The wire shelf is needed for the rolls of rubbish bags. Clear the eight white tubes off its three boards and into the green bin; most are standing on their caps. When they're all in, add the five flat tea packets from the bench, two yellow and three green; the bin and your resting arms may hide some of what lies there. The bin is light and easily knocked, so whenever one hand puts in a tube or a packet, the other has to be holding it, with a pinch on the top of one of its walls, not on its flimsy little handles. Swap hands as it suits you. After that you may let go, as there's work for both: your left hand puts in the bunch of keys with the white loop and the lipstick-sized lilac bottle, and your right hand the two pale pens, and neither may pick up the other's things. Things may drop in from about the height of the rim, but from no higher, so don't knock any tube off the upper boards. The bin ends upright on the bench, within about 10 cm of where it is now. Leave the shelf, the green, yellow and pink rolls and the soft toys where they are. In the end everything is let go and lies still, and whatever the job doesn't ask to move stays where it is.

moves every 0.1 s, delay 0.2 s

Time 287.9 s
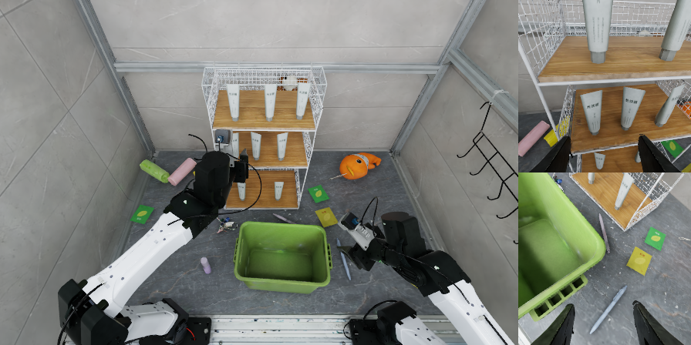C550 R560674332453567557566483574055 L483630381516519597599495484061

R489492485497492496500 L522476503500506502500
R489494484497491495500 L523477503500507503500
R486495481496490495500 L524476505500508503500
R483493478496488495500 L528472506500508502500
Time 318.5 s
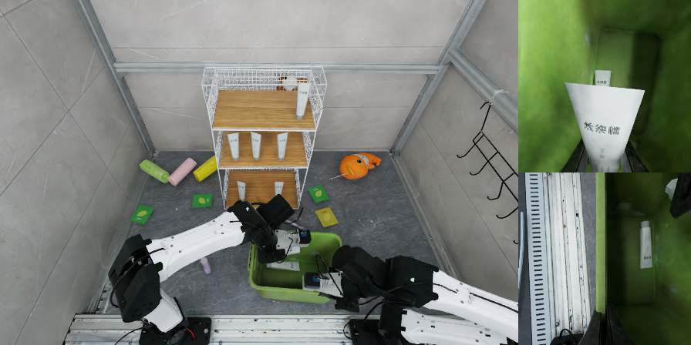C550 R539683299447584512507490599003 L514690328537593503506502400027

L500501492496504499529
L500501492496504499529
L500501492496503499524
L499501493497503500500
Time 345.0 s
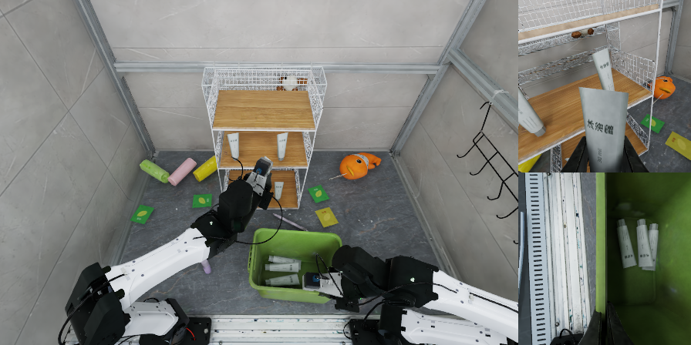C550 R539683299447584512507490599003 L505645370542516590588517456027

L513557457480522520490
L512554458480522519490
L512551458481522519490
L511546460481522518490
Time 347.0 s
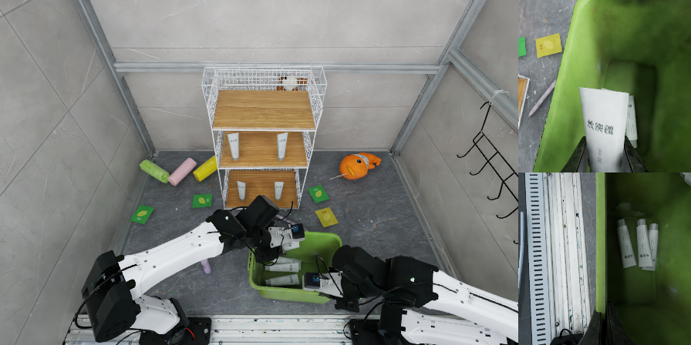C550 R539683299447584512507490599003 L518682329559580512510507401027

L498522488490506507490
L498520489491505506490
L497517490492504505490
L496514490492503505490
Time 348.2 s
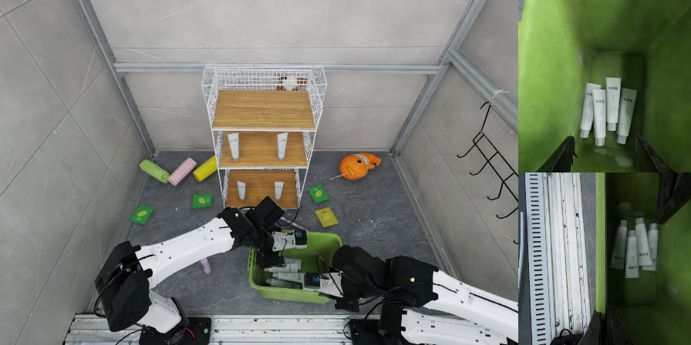C550 R539683299447584512507490599003 L518689326553585499502498400054

L499502500
L499502500
hold
hold
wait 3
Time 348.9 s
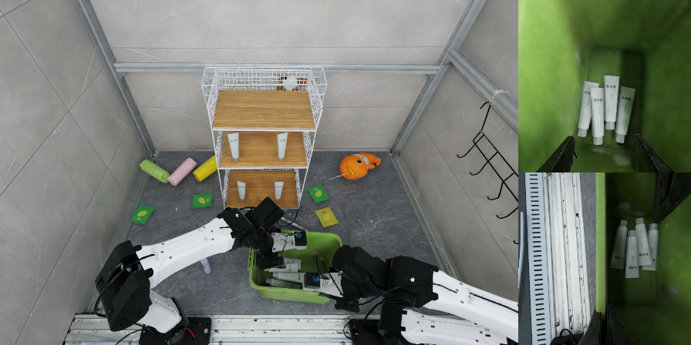C550 R539683299447584512507490599003 L517690325552585498501497400054

L500498501
L500498501
L501489503504494496500
L501480505508488492500
L500471510512484489500
L502465515514481487500
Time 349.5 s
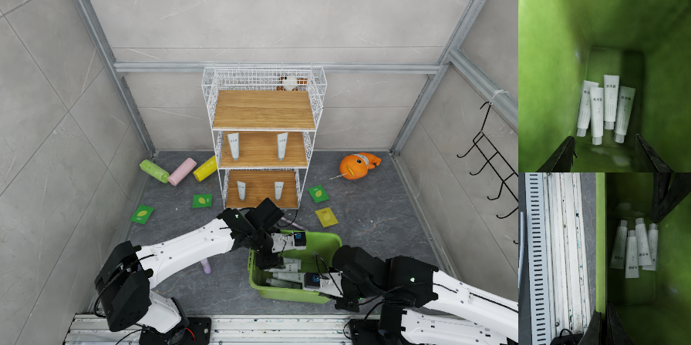C550 R539683299447584512507490599003 L517690325553585500504497400054

L503464522515479486500
L503467525515478485500
L502468529515478485500
L502465531515478484500
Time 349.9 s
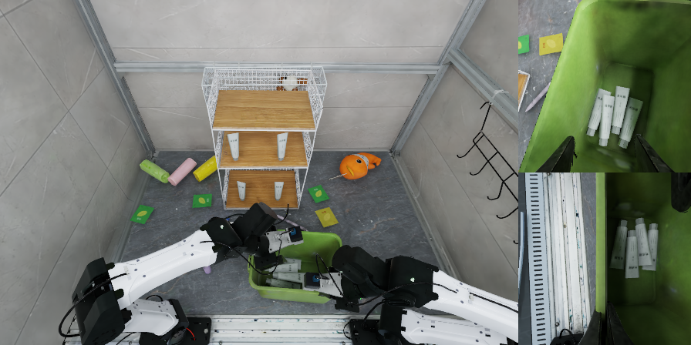C550 R539683299447584512507490599003 L517681327561577518519508402054

L502463535516478484500
L502463535516478483500
L501465536517477483500
L500465537517477483500
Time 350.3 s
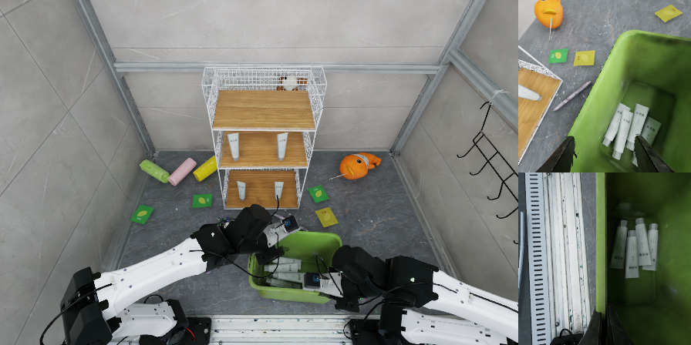C550 R539683299447584512507490599003 L517674334566565538538515409054

L499463538517477482505
L499461539517477482505
L498462539518476481500
L498464539517476482500
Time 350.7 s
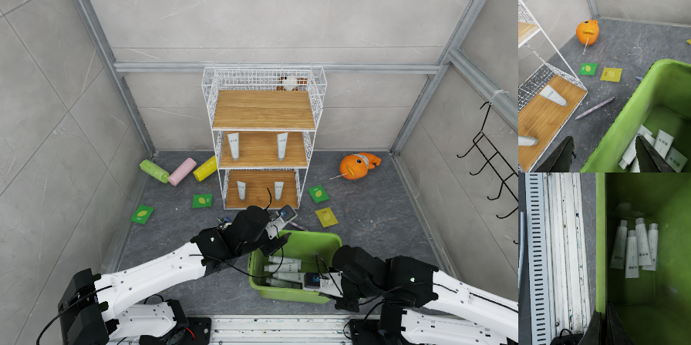C550 R539683299447584512507490599003 L518668343564551558556520420058

L497468539517476482500
L496469538516476483500
L495468537516476482500
L494467536516476482500
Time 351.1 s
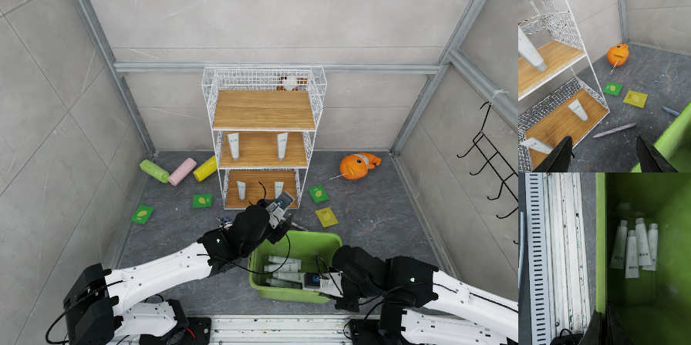C550 R539683299447584512507490599003 L518661352558535574572522434059

L493467535517475482500
L492467535517475482500
L492466535517475482500
L493463536517476481500
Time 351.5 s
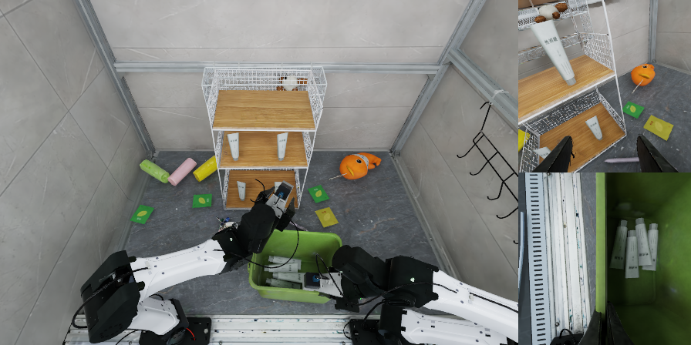C550 R539683299447584512507490599003 L518657363543516589587519454059

L493460534517477482500
L492462530516479483500
L489467526513480486500
L489473518510485489500
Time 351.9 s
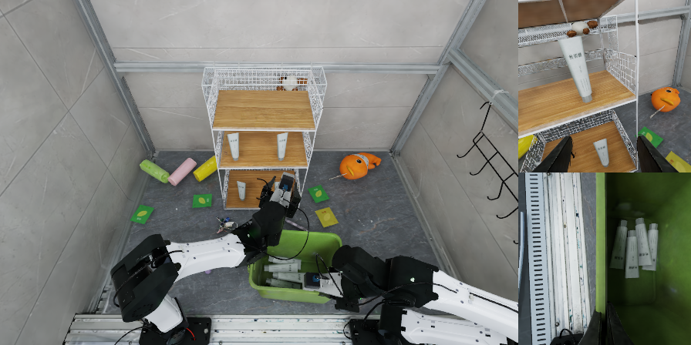C550 R539683299447584512507490599003 L520654372529502596595513471059

L490478515508488492500
L492483513506489493500
L495486514505490494500
L497490514504491496500
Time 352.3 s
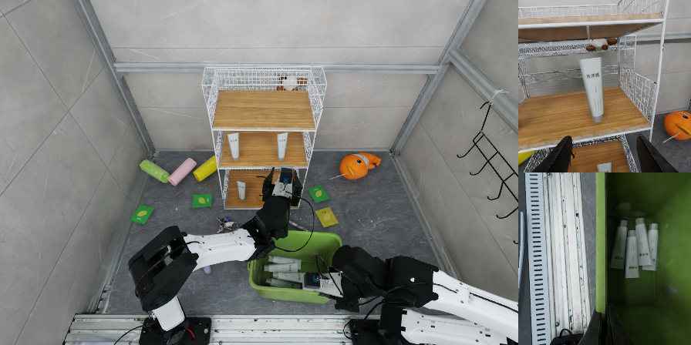C550 R539683299447584512507490599003 L519648378515490598599504485059

L497491514504491496500
L496492514504491496500
L496492513504492497500
L495493509503493498500
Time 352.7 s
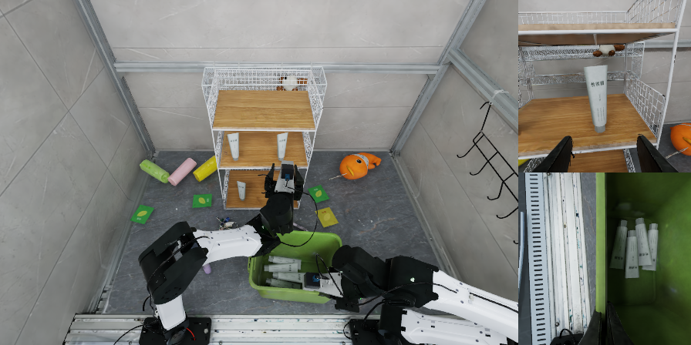C550 R539683299447584512507490599003 L519646382509487599600501491059

L495493506502495498500
L496494505502496498500
L496495505501496499500
L497495505501496499500
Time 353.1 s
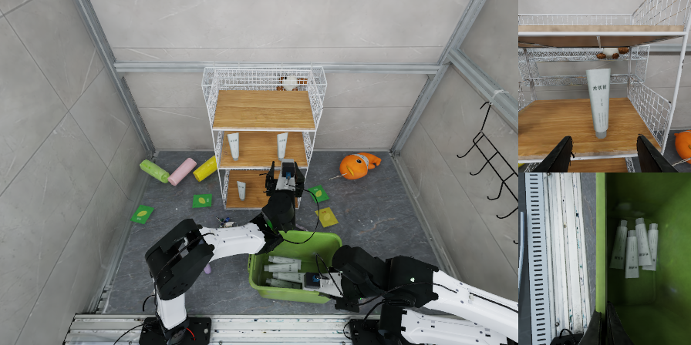C550 R539683299447584512507490599003 L519645383506485599600499494059

L497496505501496500500
L497497504501497500500
L498500502
hold
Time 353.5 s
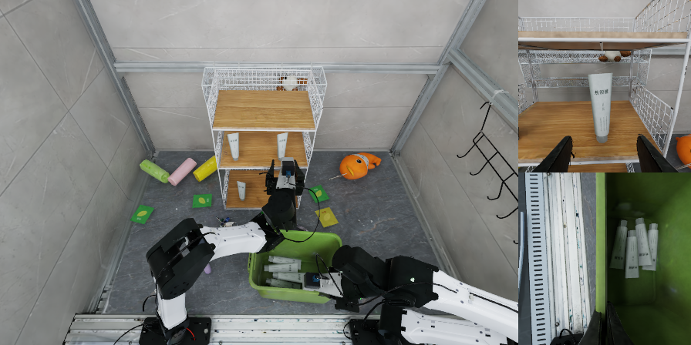C550 R539683299447584512507490599003 L519644384504484599600498496059

hold
hold
hold
hold
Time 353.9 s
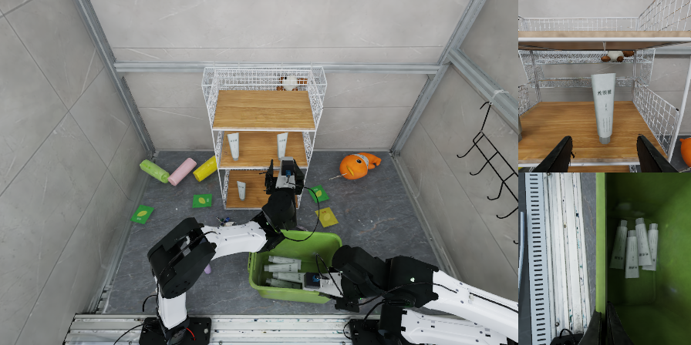C550 R539683299447584512507490599003 L518644384502483599600499498059

hold
L502501512
L503502525499502500500
L503505535
L504508538498504502500
L506509535498504502500
L508508531498505502500
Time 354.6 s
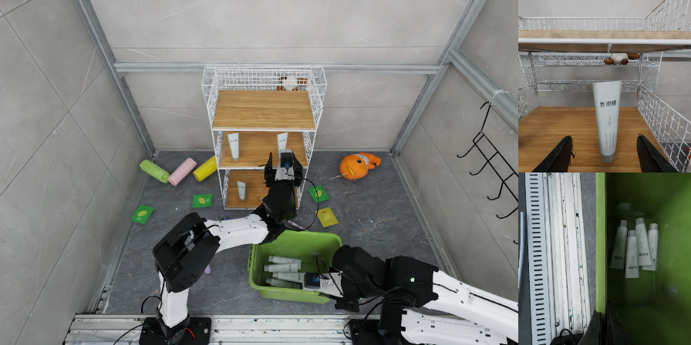C550 R539683299447584512507490599003 L517643392499482598600498500059

L507507522498505501500
L506506516499504501500
L505505513499503500500
L506504509499503500500
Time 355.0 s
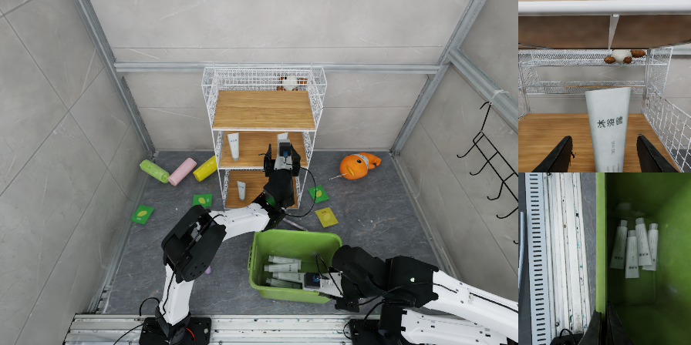C550 R539683299447584512507490599003 L517644402499483598600499500059

L505505505499503500500
L504504502498503500500
L504504501498503500500
L504504501498503500500
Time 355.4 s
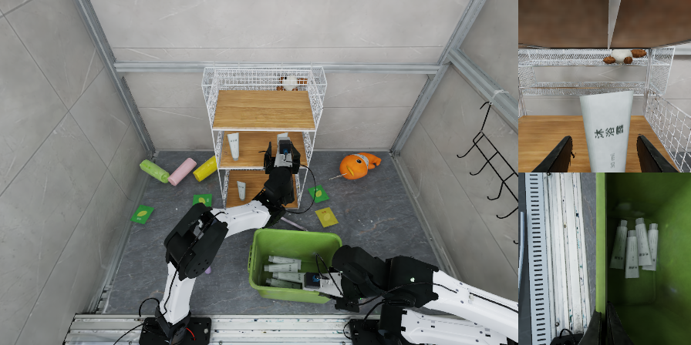C550 R539683299447584512507490599003 L517644404500482598600498500059

L504503501
L503502501499502500460
L502501500500501500460
L501500500500501500461
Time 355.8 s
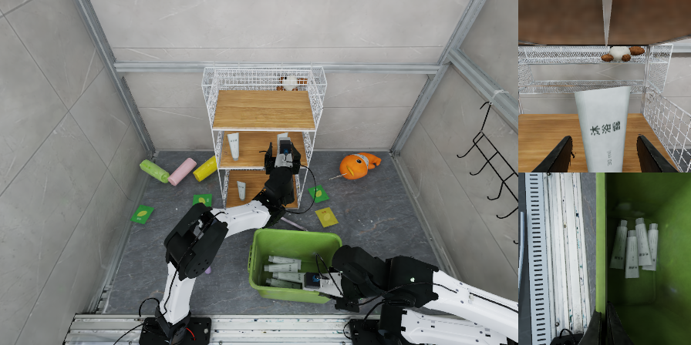C550 R539683299447584512507490599003 L518645404501484599600499499049

L500499500500500500473
L500500500500500500473
L500500500500500500473
L500490495
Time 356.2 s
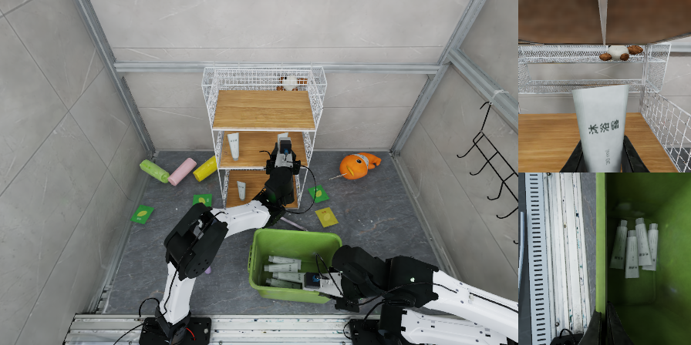C550 R539683299447584512507490599003 L518646405502484599600499498028

L500480491
L499480491
L497481492
L497481492
L497481492503499498490
L497481492503499498490
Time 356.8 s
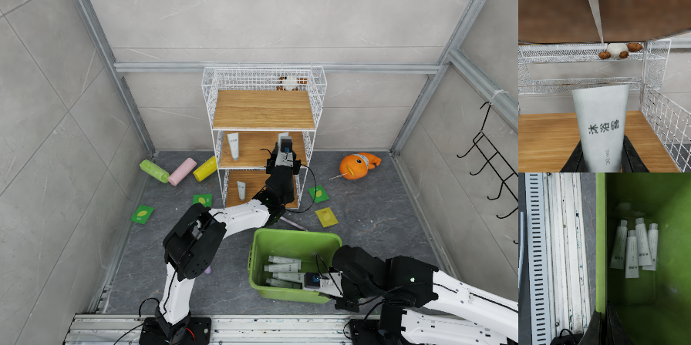C550 R539683299447584512507490599003 L518646405502486599600501498028

L497481492503499498490
L497482493503499497490
L497486495502499498490
L497492498
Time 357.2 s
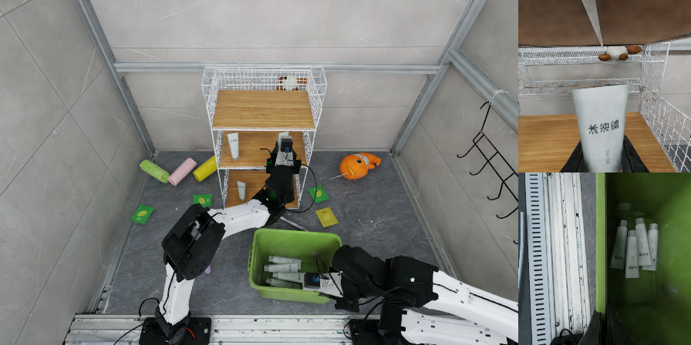C550 R539683299447584512507490599003 L518644404503485599600500497028

L498499500
hold
L500502500
L501502500
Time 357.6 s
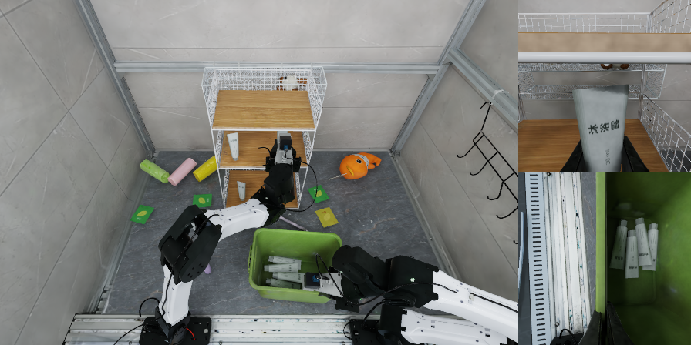C550 R539683299447584512507490599003 L518640403502484599600498498028

L501502500
L501502500
L501502501
L501502500
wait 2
L501503491499501501490
L501504481498502502490
L503510472494506506490
L504513467491509508490
L503514465488513511490
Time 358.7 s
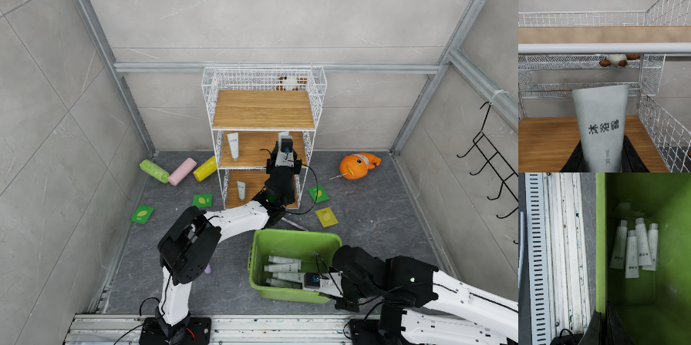C550 R539683299447584512507490599003 L518641400503485599600500497028

L504519465486516513490
L504524464484519514490
L505527464483520514490
L505532463482521515490
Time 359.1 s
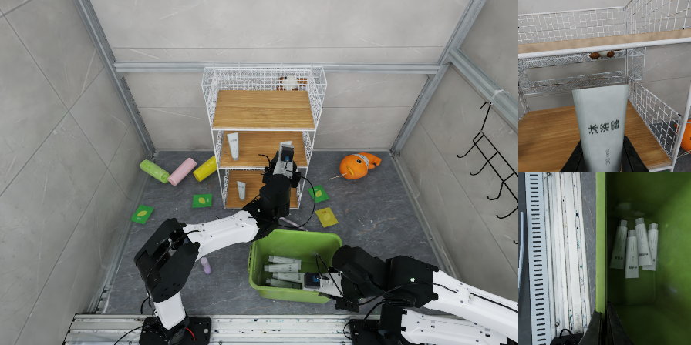C550 R539683299447584512507490599003 L518642388515494599599509485028

L505535461481522515490
L505539459481522515490
L504541458481522515490
L504544457481522515490
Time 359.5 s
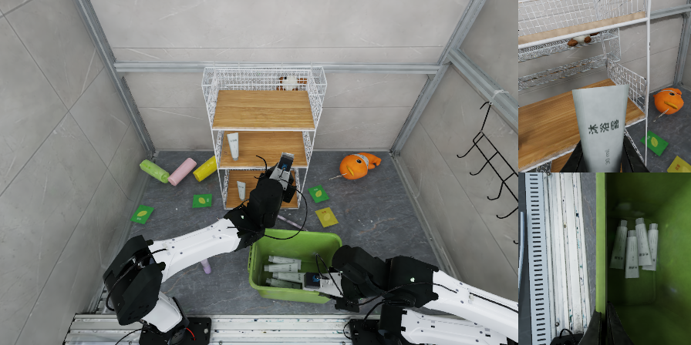C550 R539683299447584512507490599003 L518644376533510594592517465028

L503545456481522516490
L502546456481522516490
L501546456482522516490
L500545457482522516490
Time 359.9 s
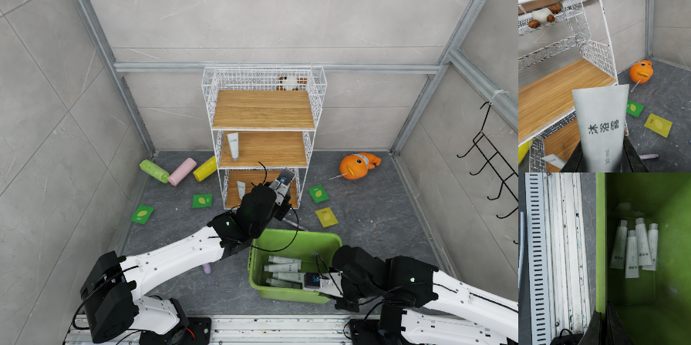C550 R539683299447584512507490599003 L519651364549528582580522445028

L500544457482522516490
L499542458483522516490
L499540459483522516490
L498537460484523515490
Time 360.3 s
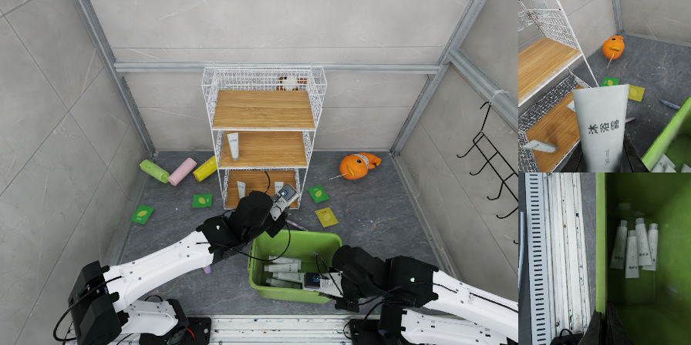C550 R539683299447584512507490599003 L518660352559546566564522427028

L498535462484523514490
L499531464485523513490
L499528466485522512490
L499530470485522512490
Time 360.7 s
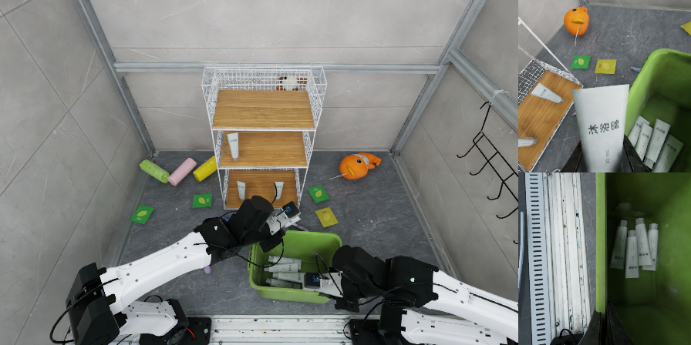C550 R539683299447584512507490599003 L518671341563563545544519412028

L499533473485521513490
L498529479488516511490
L497525481489514509490
L497521483490513507490
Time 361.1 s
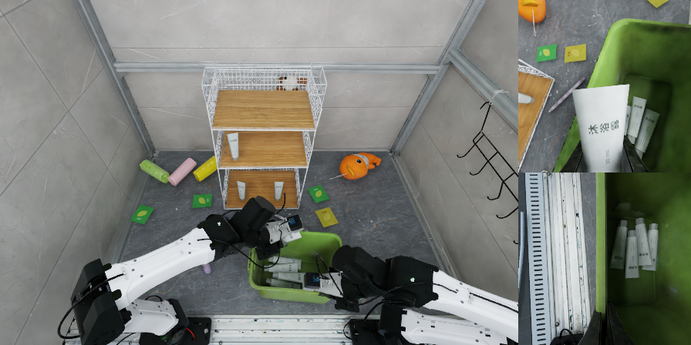C550 R539683299447584512507490599003 L518678333562575524524512404028

L498520485490512507490
L498519487491510507490
L499517489491508506490
L499515491492507505490
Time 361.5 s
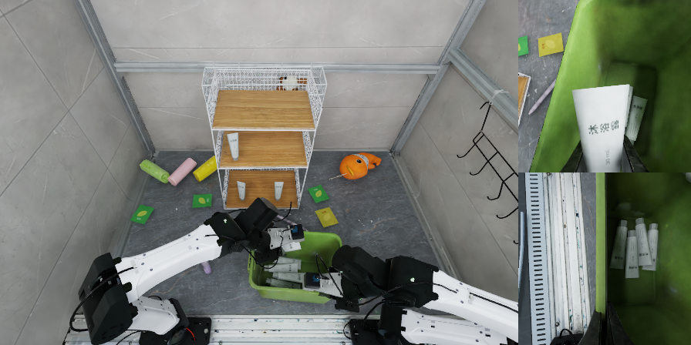C550 R539683299447584512507490599003 L517683328559580512511507401028

L500515493492506505490
L500515494492505505490
L500515494492504505490
L499513495493503504490
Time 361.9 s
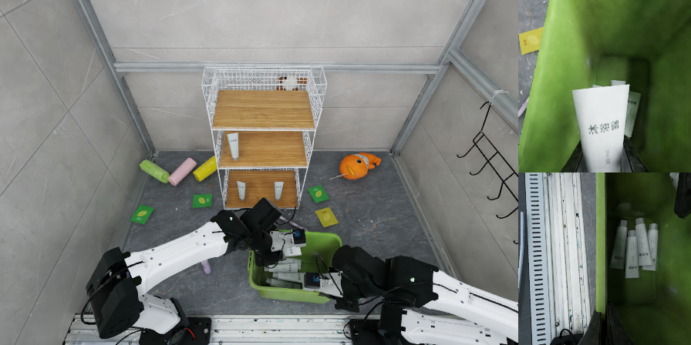C550 R539683299447584512507490599003 L518686326555583505505503400028

L498510495494502503490
L498507496495502502490
L498506497495501501529
L498506497495501501529
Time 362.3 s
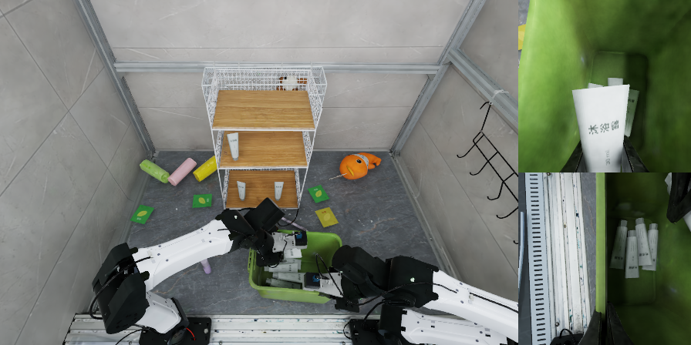C550 R539683299447584512507490599003 L518688326553585502502501400028

L498506497495500501524
L498506497496500502500
L499505497497500502500
L499502498
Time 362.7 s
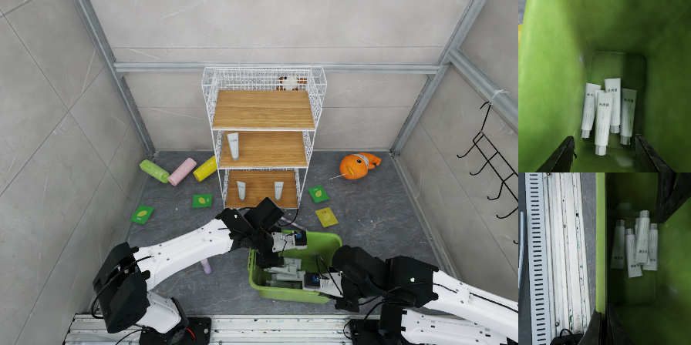C550 R539683299447584512507490599003 L518689325553585500501499400055

hold
hold
hold
hold
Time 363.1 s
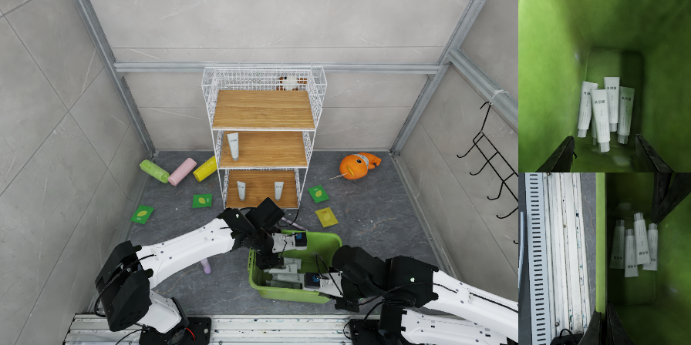C550 R539683299447584512507490599003 L517690325552585498501497400055

L496492504504494497500
L492485506508488494500
L488478510512482492500
L486474513514479490500
L486473518516477490500
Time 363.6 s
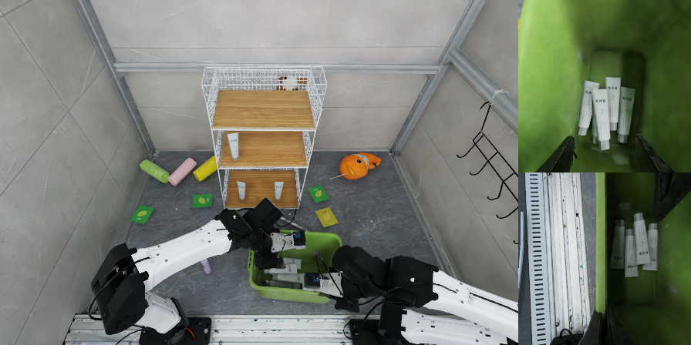C550 R539683299447584512507490599003 L516688325554584503506499400055

L486476520516477490500
L486477522516476489500
L485475524517476488500
L485473527517476487500
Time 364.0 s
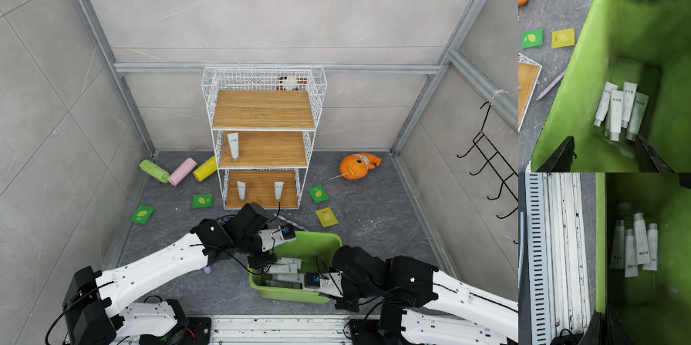C550 R539683299447584512507490599003 L511679328559577524525511404055

L486471530518476487500
L486471533518476486500
L485472534518476486500
L484472534518476485500
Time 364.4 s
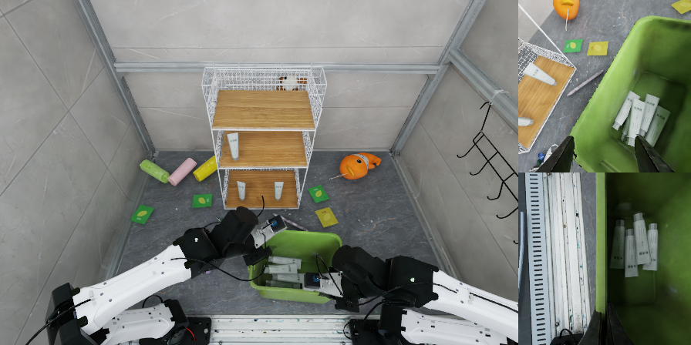C550 R539683299447584512507490599003 L507672334560565546545520413055

L483470535518476485500
L482469537519475484505
L481468538519475484505
L479468537519475483500
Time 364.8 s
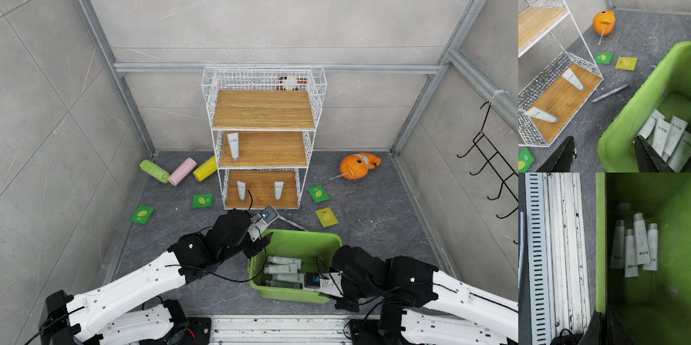C550 R539683299447584512507490599003 L504666342556551565562525426056

L478466536519475483500
L478466535519474483500
L478467535519474483500
L477471534518474483500
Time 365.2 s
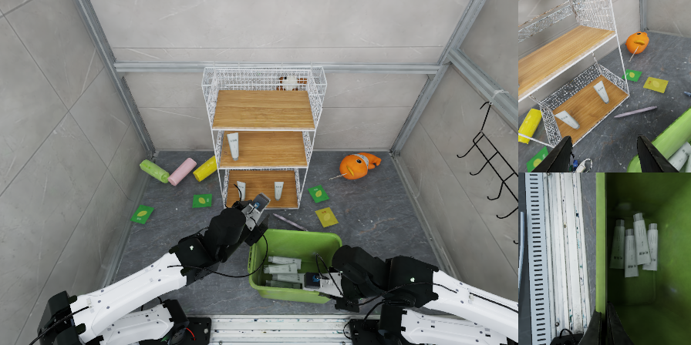C550 R539683299447584512507490599003 L500660352547534581578526444059

L474472533518474483500
L473471531519474482500
L472470530519474482500
L472472529518474483500
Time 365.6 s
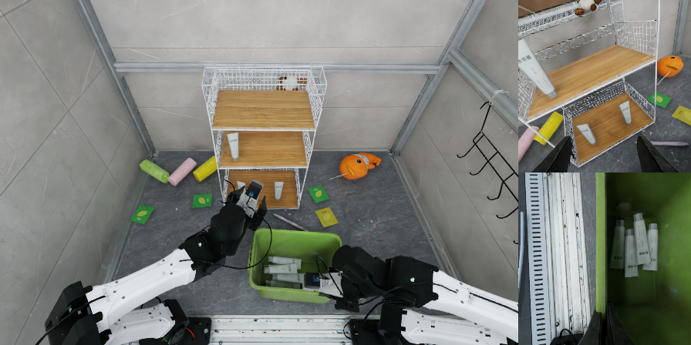C550 R539683299447584512507490599003 L496654363531517593591523465059

L471473528518475484500
L476476518514481487500
L478474516514482487500
L479472514514483488500
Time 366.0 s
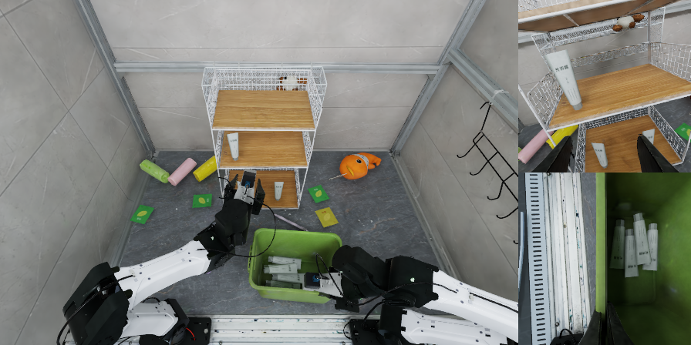C550 R539683299447584512507490599003 L492650372514504599598516485059

L480474515514483488500
L482480510511486491500
L485482507509488492500
L486482506508489493500
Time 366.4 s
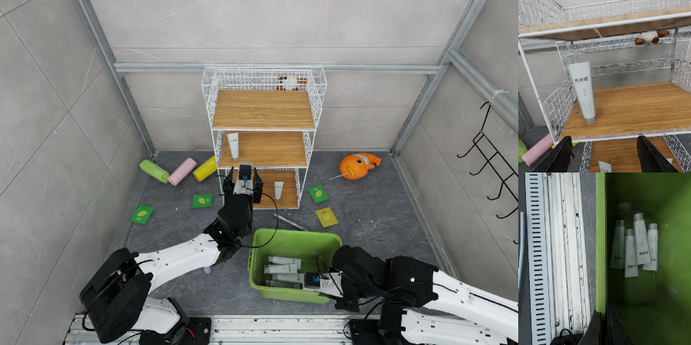C550 R539683299447584512507490599003 L488646379499493600600509501059

L487485507507490494500
L488490507506490495500
L489492506505491495500
L489492506505491495500
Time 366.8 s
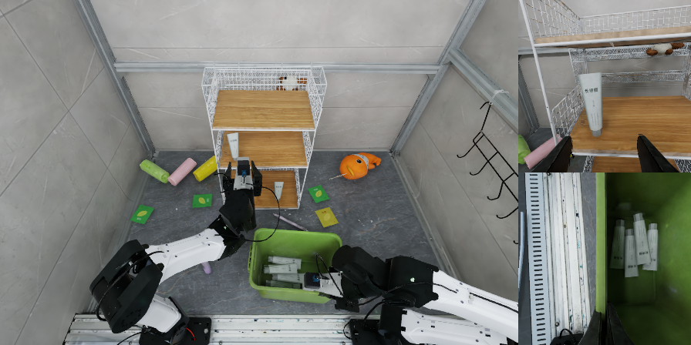C550 R539683299447584512507490599003 L486643382491488599600504509059

L489491505505492496500
L490492502504493496500
L491494500503495497500
L492495498503496497500
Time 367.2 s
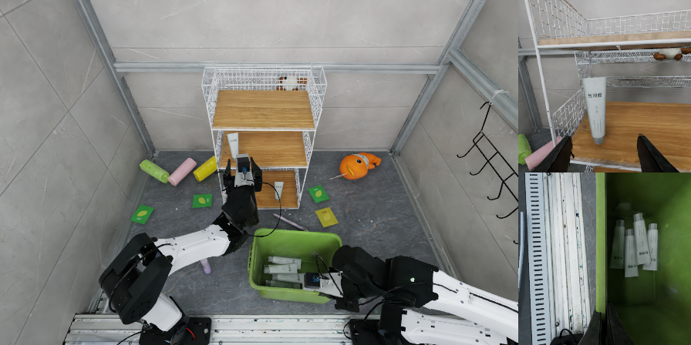C550 R539683299447584512507490599003 L485643384487486598599502514059

L493495498502496498500
L493496498502496498500
L493497499501496498500
L494498499501497498500
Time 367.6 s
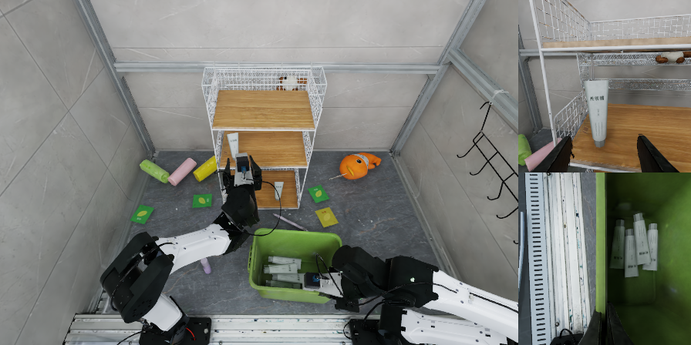C550 R539683299447584512507490599003 L485642385485484598599500515059

L496499499
L498499500
hold
hold
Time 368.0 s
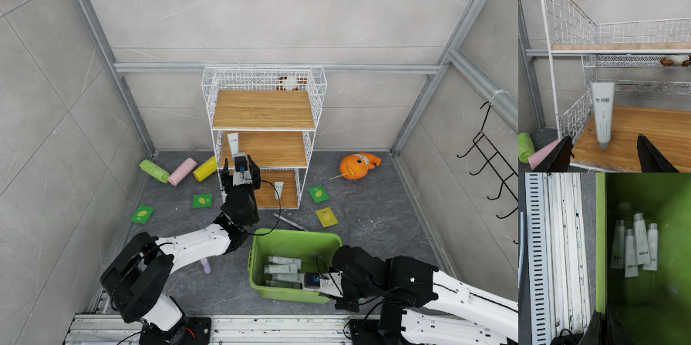C550 R539683299447584512507490599003 L483641384482484597598498518059

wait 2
L499501512
L498502524500502501500
L498504534500503501500
L500506537499505501500
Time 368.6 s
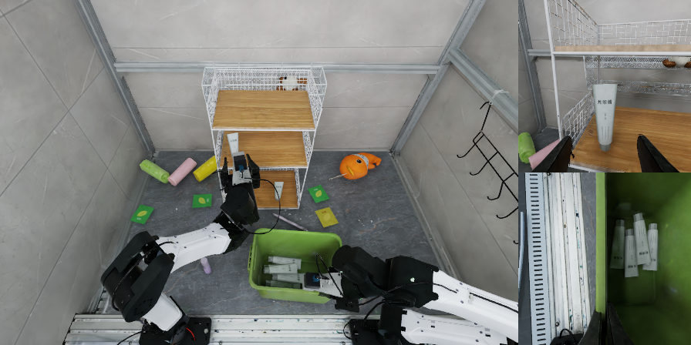C550 R539683299447584512507490599003 L483641385481483597598498519059

L502505535499506501500
L503504531499505500500
L504504522499505500500
L505505516499504500500
